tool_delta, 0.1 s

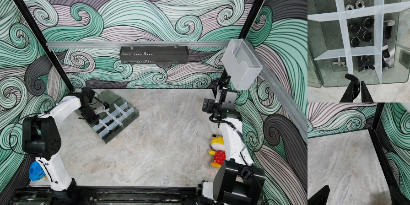R 320 621 506, 16 64 76, 98 0 -21, 92. L -350 767 494, 7 99 8, 67 2 -74, 11. Camera 866, -1 76 64, 100 1 0

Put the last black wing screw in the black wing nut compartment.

R500500500 L494505504497499500489
